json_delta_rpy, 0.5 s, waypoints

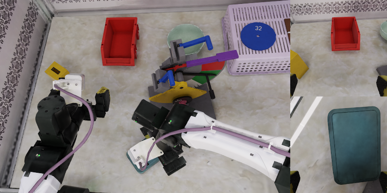R 163 83 84, -11 28 -96, 83 56 7, 93. L 302 284 209, 90 -4 -43, -6 -100 -4, 93. Camera -2 15 853, 40 14 -91, 6 -99 -13

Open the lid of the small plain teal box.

{"right": {"position": {"x": 18.7, "y": 28.2, "z": -1.3}, "rotation": {"roll": -3.2, "pitch": 2.4, "yaw": 4.6}}, "left": {"position": {"x": 0.0, "y": 0.2, "z": 0.0}, "rotation": {"roll": 0.0, "pitch": 0.0, "yaw": 0.1}}}
